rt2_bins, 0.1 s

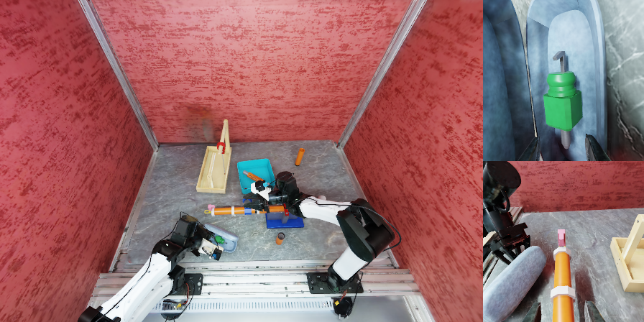R 273 28 158, -1 97 -24, 100 1 -1, 36. L 169 185 32, 41 -48 -78, -70 38 -60, 36. Camera -116 51 888, 64 0 -77, -1 -100 0

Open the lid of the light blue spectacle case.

0 128 128 128 128 128 128 158 129 127 129 128 128 128 109
